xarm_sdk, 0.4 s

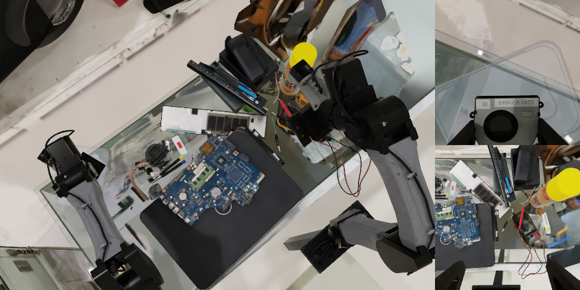R 277 -276 302, 46 -1 -89, 0 -100 1, 92. L 549 214 31, 32 11 -94, 38 -92 2, 66. Camera 161 59 1133, 20 -16 -97, -62 -78 0
right.set_servo_cartesian([276.5, -275.7, 301.7, 179.3, -27.6, 0.0])
right.set_gripper_position(850)
left.set_servo_cartesian([549.4, 214.3, 31.1, 179.0, -19.6, 22.9])
left.set_gripper_position(607)

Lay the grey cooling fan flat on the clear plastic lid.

right.set_servo_cartesian([276.5, -275.5, 301.8, 179.4, -27.6, 0.0])
left.set_servo_cartesian([551.3, 218.2, 20.9, 179.1, -19.3, 23.4])
left.set_gripper_position(562)
